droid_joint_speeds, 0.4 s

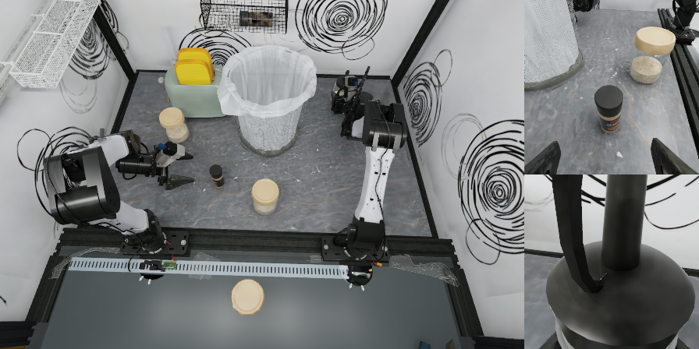R joints -6 143 78 54 -17 -3, 618 -320 41, 96 19 -20, 20 -98 0, 62. L joints 16 81 38 -58 65 104, 205 206 126, 17 -89 -42, -98 -18 -1, 81. Camera -199 -24 863, 47 1 -88, 3 -100 1

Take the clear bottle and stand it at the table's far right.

[0.00, 0.01, 0.00, 0.03, 0.01, 0.02, 0.47, 0.00, 0.00, 0.00, 0.00, 0.00, 0.00, 0.13]
